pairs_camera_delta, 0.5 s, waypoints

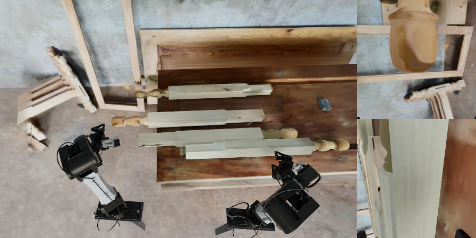R 487 204 972, -3 -42 91, 1 91 42, 79. L -405 73 1065, 11 -57 81, -1 82 58, 94. Camera 999, 2 -56 -83

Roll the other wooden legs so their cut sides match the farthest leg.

R: position x=-10 y=-4 z=-79 rotation rx=-12.8 ry=-2.9 rz=+0.4 grip=+16 | L: grip=+1
